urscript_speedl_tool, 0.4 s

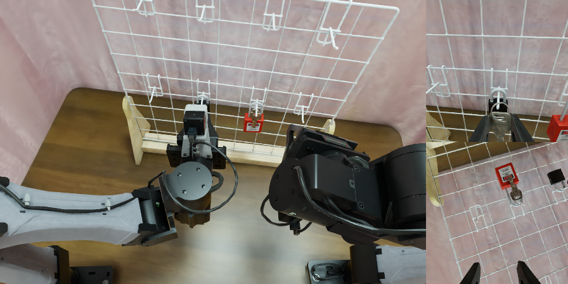R 146 401 259, -8 46 89, -94 -33 8, 41. L -23 468 337, 5 0 100, 100 -2 -5, 24. Camera 720, 0 85 52, 100 0 0

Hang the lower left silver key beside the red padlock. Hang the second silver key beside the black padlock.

speedl(in_tool([0.000, 0.000, 0.000, 0.00, 0.00, 0.00]), a=5) # right
rq_move(142) # right
speedl(in_tool([0.000, -0.002, 0.011, 0.02, 0.00, 0.00]), a=5) # left
rq_move(206) # left
